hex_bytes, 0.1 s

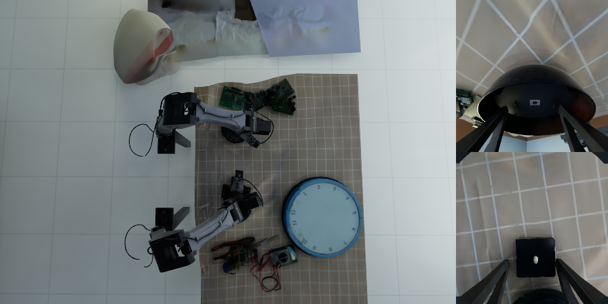R 35 1010 -73, 4 91 41, 99 2 -13, 74. L 36 986 189, -13 98 12, -67 0 -74, 81. Camera 1027, 0 100 8, 100 0 0

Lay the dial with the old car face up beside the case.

8008008008008008003327FF8048187FB7F58111C8
